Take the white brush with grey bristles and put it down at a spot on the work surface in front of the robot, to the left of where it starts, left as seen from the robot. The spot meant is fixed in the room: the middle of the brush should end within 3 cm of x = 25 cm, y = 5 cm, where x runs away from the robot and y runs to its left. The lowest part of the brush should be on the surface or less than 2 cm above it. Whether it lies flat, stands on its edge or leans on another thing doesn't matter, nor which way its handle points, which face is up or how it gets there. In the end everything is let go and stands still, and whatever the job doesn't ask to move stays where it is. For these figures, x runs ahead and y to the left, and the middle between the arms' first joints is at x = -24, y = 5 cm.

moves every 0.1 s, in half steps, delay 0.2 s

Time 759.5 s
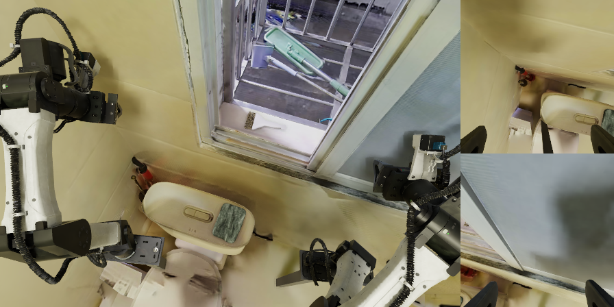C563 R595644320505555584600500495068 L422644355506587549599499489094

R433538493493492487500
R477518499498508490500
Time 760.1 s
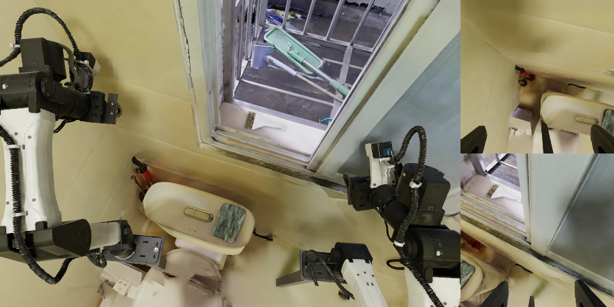C563 R576654318491564577598493517058 L422644355506587549599499489094

R485514538504518491500
R477518546502514491500
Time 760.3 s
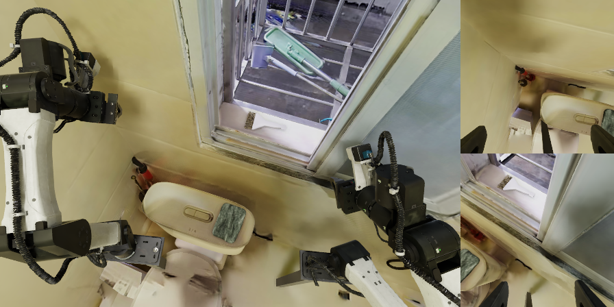C563 R570657318487566574596490526058 L422644355506587549599499489094

R449528547500500490500
R461518539503502493500
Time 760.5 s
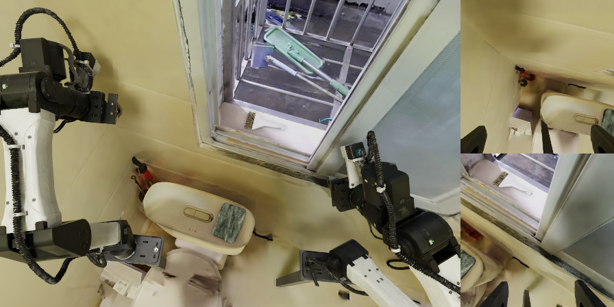C563 R569659319492568573596487523058 L422644355506587549599499489094

R462516545505500495500
R457514550505496497500
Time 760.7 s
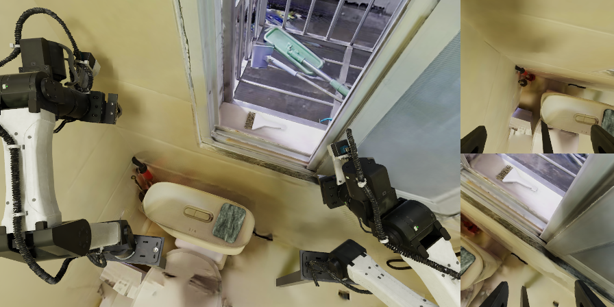C563 R564663322492571570595484527058 L422644355506587549599499489094

R441524559501490494500
R450518547501490494500
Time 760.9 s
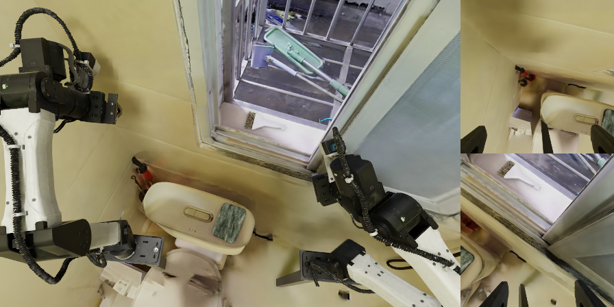C563 R562665324493572569594483528058 L422644355506587549599499489094

R449518549501486496500
R448520554501482496500
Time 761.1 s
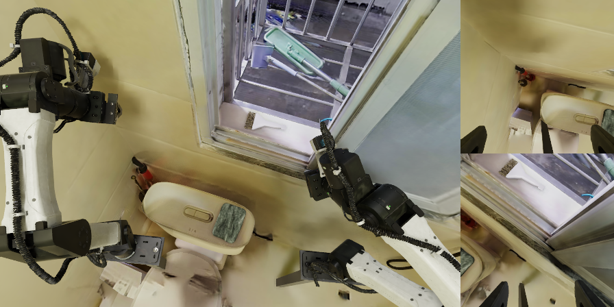C563 R558668328494574567593481530058 L422644355506587549599499489094

R440524564499478494500
R451516551501482496500
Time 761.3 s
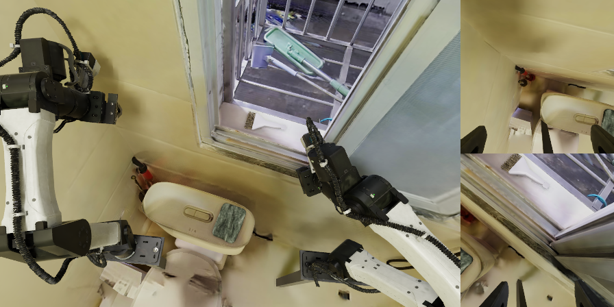C563 R555671331494576565592479533058 L422644355506587549599499489094

R453516557499480496500
R454506565502480500500
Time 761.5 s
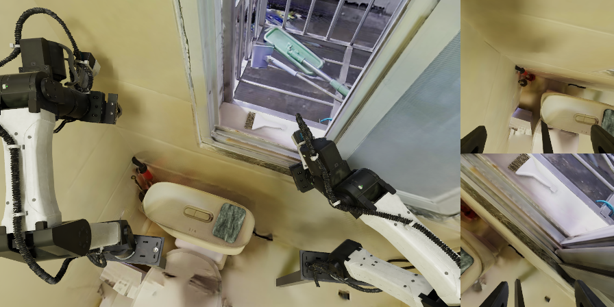C563 R551675334493578562590478539058 L422644355506587549599499489094

R449512580500478498500
R457500566502482500500
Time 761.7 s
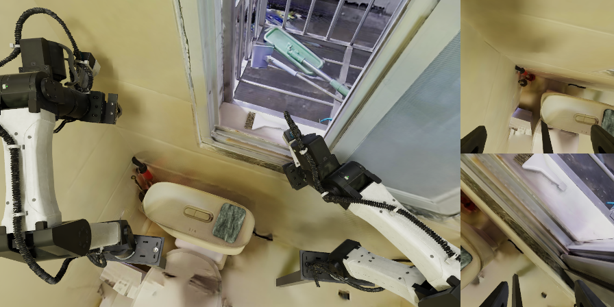C563 R549679337492581559587477543058 L422644355506587549599499489094

R457498568504480501500
R458498574502476500500
